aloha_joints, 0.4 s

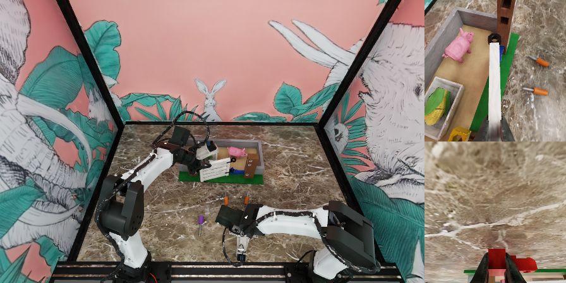R joints 68 95 54 -45 20 -107, 164 -61 36, 33 -5 -94, 13 99 -1, 18. L joints -22 102 77 -34 37 46, 376 76 146, 20 -70 -69, -96 -27 1, 12. Camera -106 61 884, 64 0 -77, 1 -100 1
[-0.379, 1.785, 1.339, -0.598, 0.646, 0.801, 0.13, 1.180, 1.656, 0.951, -0.780, 0.341, -1.861, 0.20]

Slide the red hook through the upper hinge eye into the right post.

[-0.379, 1.785, 1.339, -0.598, 0.646, 0.801, 0.00, 1.100, 1.511, 0.959, -0.743, 0.281, -1.680, 0.00]
